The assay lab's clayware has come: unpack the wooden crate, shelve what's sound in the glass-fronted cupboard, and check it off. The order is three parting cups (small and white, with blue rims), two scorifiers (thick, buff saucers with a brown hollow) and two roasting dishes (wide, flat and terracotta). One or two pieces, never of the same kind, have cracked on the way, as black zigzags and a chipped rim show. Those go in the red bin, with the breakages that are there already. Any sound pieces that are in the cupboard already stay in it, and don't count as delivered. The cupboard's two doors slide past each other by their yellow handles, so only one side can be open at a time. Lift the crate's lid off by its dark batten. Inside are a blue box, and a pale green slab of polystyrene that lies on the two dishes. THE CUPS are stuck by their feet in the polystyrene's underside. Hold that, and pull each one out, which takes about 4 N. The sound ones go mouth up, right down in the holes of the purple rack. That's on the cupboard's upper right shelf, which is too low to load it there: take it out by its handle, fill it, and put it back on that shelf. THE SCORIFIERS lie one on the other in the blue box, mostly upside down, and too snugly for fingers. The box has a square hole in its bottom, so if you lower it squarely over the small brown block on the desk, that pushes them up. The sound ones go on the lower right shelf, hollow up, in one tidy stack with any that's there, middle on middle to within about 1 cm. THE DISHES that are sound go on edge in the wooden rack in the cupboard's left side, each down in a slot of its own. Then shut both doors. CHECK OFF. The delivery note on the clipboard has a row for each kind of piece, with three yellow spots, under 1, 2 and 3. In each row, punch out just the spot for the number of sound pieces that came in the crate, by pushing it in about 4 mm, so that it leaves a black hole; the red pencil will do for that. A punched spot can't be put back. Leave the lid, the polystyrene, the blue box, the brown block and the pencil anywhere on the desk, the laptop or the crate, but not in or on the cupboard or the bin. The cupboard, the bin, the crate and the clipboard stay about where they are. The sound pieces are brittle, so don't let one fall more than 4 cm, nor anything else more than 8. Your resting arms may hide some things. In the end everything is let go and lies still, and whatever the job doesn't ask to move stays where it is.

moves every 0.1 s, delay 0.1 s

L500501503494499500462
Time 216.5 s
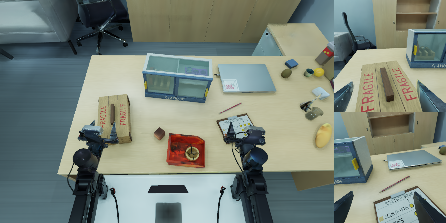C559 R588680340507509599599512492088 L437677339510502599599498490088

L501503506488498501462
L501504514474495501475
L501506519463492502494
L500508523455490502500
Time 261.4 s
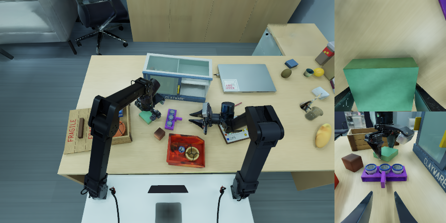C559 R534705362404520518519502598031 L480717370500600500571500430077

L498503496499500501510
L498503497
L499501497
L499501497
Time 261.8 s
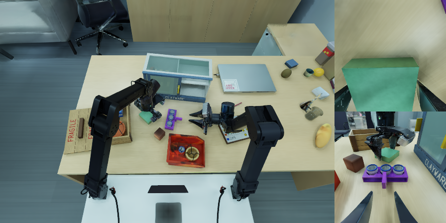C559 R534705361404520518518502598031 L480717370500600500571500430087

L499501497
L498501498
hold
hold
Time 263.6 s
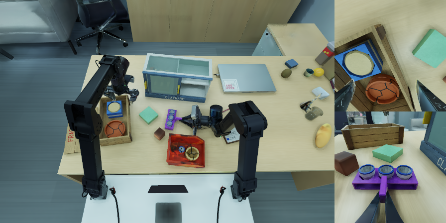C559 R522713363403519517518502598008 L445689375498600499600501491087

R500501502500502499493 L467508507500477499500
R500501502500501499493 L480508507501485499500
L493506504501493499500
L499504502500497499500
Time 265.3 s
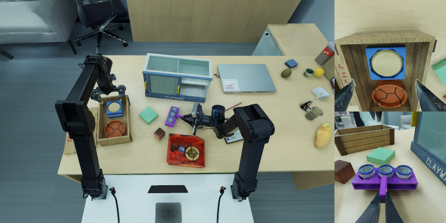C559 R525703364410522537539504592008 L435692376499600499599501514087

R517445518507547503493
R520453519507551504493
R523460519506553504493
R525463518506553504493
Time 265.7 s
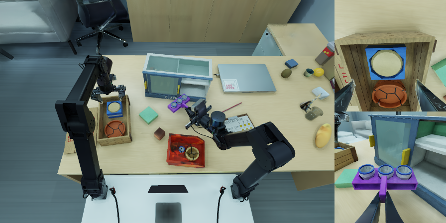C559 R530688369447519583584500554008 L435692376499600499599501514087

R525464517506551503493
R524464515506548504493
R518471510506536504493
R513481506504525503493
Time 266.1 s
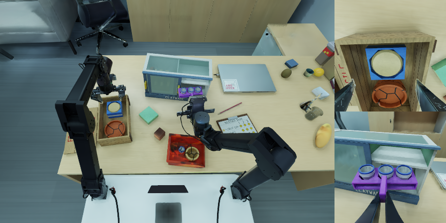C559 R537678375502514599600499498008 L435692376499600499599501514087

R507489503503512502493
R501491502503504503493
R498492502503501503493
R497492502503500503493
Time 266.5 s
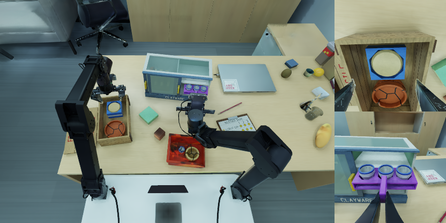C559 R539678375513514598599498487008 L435692376499600499599501514087

R497492502503500503493
R498492503504500503493
R498492502503500502493
R499494501
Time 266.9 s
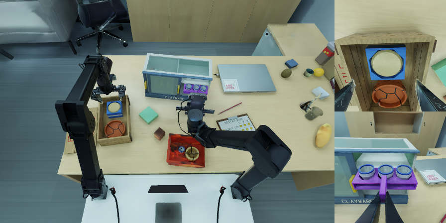C559 R539676376513513598599500487008 L435692376499600499599501514087

R499497501
hold
hold
hold
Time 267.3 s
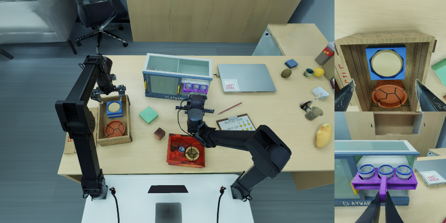C559 R539676376513512598599501487008 L435692376499600499599501514087

hold
R501500503 L501506500
R501500505500499500493 L501512500
R502502513 L501524500
R502504520 L501532500
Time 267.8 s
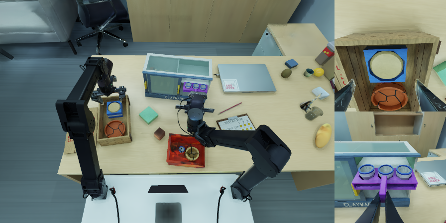C559 R539675378512512599599501487008 L435697376499600498599501514087

R503504527 L500532501
R503503530 L500528503
R503503533 L500518503
R504503535 L500512502
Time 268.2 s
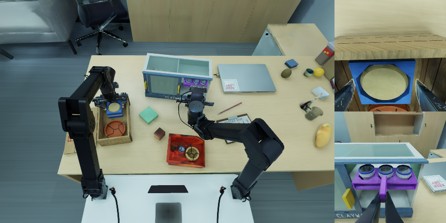C559 R540676389513512598599501487008 L435708376500600498599501515087

R503503533 L500505501501500500475
R503503531 L500502501501500500475
R503504524 L500500500500500500485
R501504518 L500500500500500500488
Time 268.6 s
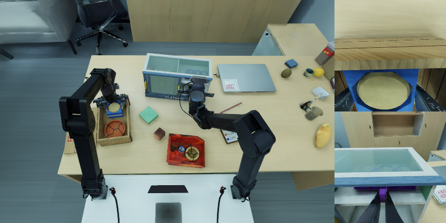C559 R542676401513511598599502486008 L435709376499600499599501515076

R500504511 L500500500500500500488
R500504507 L500500500500500500488
R499504504499498500517
R499503502499498500517
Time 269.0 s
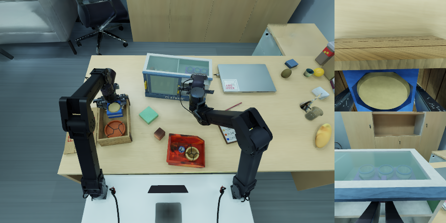C559 R542676404513511599599502487010 L435709376499600499599501515076

R499503501499498500514
R499506500
R499505500
R499506500
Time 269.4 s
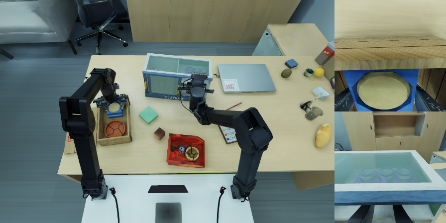C559 R542675404512511599599502488024 L435709376499600499599501515076

R500506500
R500505500
R500505499
R500504499
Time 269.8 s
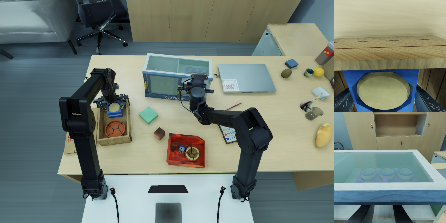C559 R542676404511512599599502489024 L435709376499600499599501515076

R500502500
hold
hold
hold
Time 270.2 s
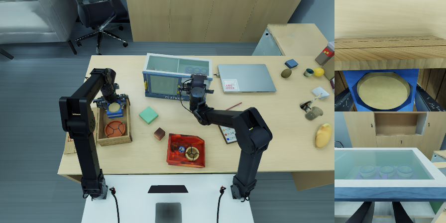C559 R542677404511512599599501489024 L435709376499600499599501515076

hold
R500499497 L500496500
R499500493 L500491500
R497499480 L500472500
R495495469 L500456500
R494492458501499508500 L505448496500507500490
R495492453500497516500 L510447490499513500490
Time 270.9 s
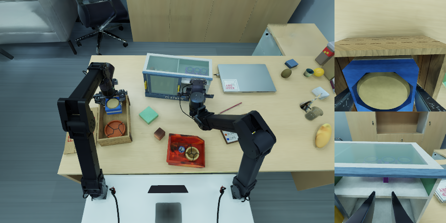C559 R540678393509514599600502491024 L435697377499600499599501513076

R497492453497493528540 L521462483499528500490
R497494455494489536540 L528477479499539500490
R496495457492486542540 L534490477500548500490
R495496458491485544528 L535495478500551500490
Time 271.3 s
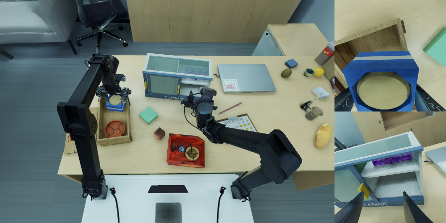C559 R540674375489521597591541502068 L446688371500600498596500471075

R495496458490485546516 L535496479501553500490
R495496458490485546505 L535497480502553500490
R494495458490484546500 L535497480502553500490
R494494458491484546500 L535496481502553500490
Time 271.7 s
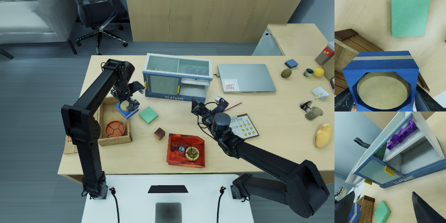C559 R540672359460520589554584506084 L460688363499600498558499419075

R494492461492485543500 L535497481501553500490
R495489464493487540500 L535497480501553500490
R496490474495490529500 L535497480501553499490
R497492483497493520500 L535496479501553499490
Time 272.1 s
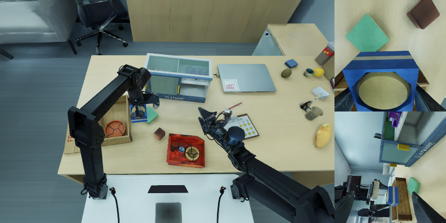C559 R539670346441506580510600500084 L474688356499600498496498400075

R498494492499496511500 L533497481501550499490
R499496497500499505500 L531497482501547500490
R500497499 L522497487501535500490
R501498500 L515498492501525500490
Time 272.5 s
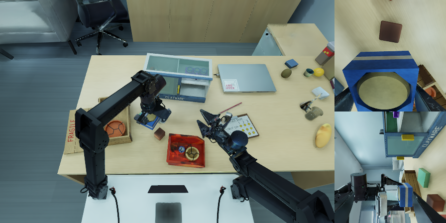C559 R539669344438502579501600498084 L487687350499600499443499418075

L506498497500512500490
L502498500500505500490
L500498500
L499498499
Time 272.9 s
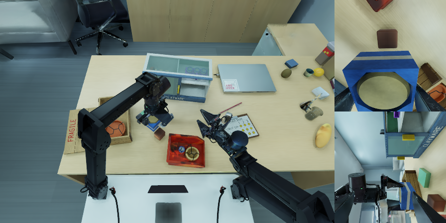C559 R539669344438502579500600498084 L488687350499600499435499424075

L499498499
L499498499
hold
hold
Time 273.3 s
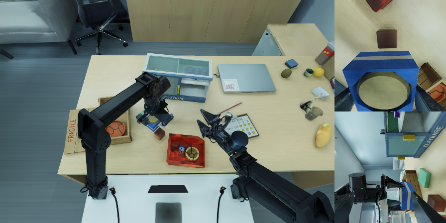C559 R539669344438501579500600499084 L488687350499600499435499424075

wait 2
L503500498
L505502495
L511506489
L515509484
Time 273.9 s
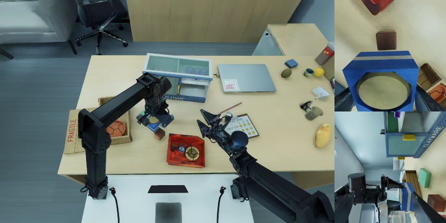C559 R539669344438501579500600498084 L490688348499600499434498425075

L516512484
L515514485
L510517491
L506518495
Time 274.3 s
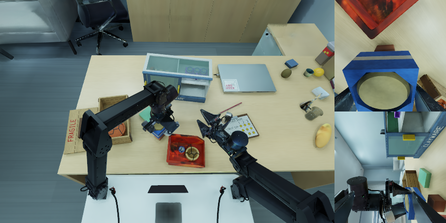C559 R539669344438501579500600498084 L496693342499600499433498426075

L503519500
L502519501
L502519501
L501519501
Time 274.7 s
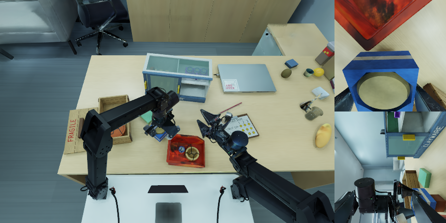C559 R539669344438501579500600498084 L496700341499600499434499425075

L501520501
L500523501
L500523501
L500521501
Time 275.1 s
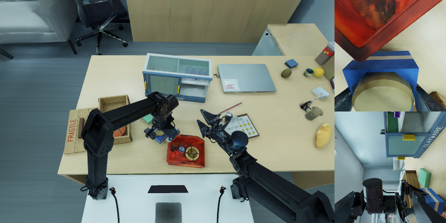C559 R539669344438501579500600498084 L496707341499600499434499425075

L500516501
L500512501
L500507501500499501514
L499505501500499501513
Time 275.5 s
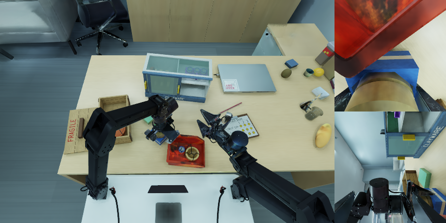C559 R539669344438501579500600498084 L496710341499600500434499425077

L499504500500499500510
L499504500
L499504499
L500502500
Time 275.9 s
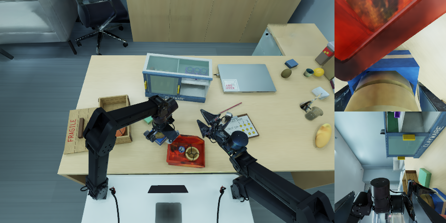C559 R539669344438501579500600498084 L496711342500600500434500425087

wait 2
L500496499
L500491499
L500481499
L501473499
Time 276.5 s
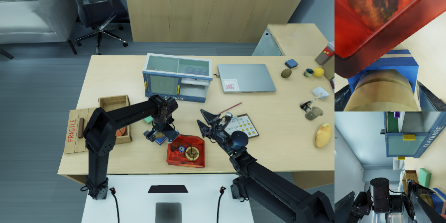C559 R539669344438501579500600498084 L496709342499600499435499424087

L501475499
L500481497
L499490497499500501465
L499494498500500500465
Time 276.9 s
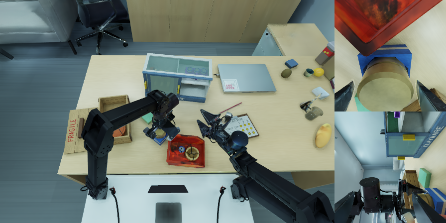C559 R539669344438501579500600498084 L496702342499600500435499424075

L500497499500500500477
L500498499500500500486
L500498499500500500486
L500498500500501500486
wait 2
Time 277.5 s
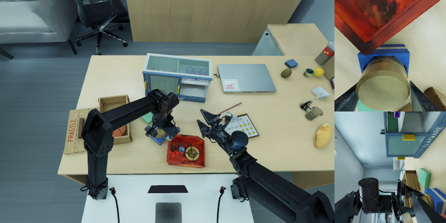C559 R539669344438501579500600498084 L496701341499600499435498424066

hold
hold
L500496500
L500492500
L500484500500498496490
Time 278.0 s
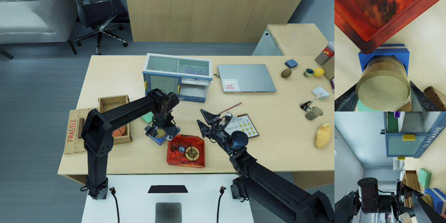C559 R539669344438501579500600498084 L496700342499600499435499424066

L499478501500496493490
L498476503498490483490
L496478506496485475490
L496480508494480466490
